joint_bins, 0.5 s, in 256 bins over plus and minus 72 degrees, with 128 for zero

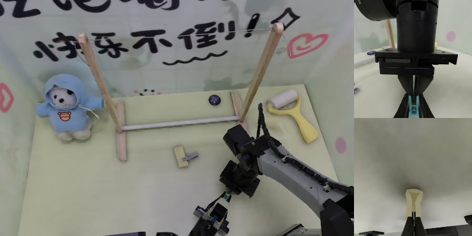R joints 24 87 48 -57 -18 63, 170 -179 35, -22 24 -95, -65 -76 -4, 4. L joints -87 126 48 69 -46 -6, 145 -158 76, 76 -65 -10, -65 -76 0, 15. Camera 32 -18 852, 43 -2 -90, -7 -100 -1

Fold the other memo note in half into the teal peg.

128 128 128 128 128 128 3 128 128 128 128 128 128 0
